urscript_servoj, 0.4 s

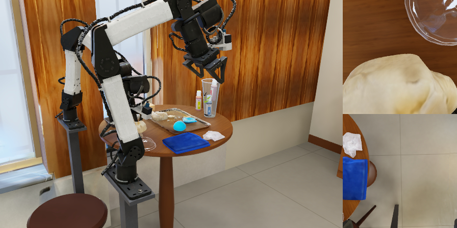R joints -13 76 98 -83 -6 -11, 275 -357 314, 49 -1 -87, -1 -100 1, 94. L joints -56 100 61 -41 3 10, 180 25 40, 6 -18 -98, -92 -39 2, 75. Camera -335 -1098 518, 50 80 -32, 85 -53 0
servoj([-0.2275, 1.3336, 1.7142, -1.4528, -0.1016, -0.1947]) # right
rq_move(0) # right
servoj([-0.9854, 1.7428, 1.0692, -0.7150, 0.0514, 0.1826]) # left
rq_move(51) # left

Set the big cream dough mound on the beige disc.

servoj([-0.9915, 1.7861, 1.0581, -0.6877, 0.0260, 0.1631]) # left
rq_move(64) # left
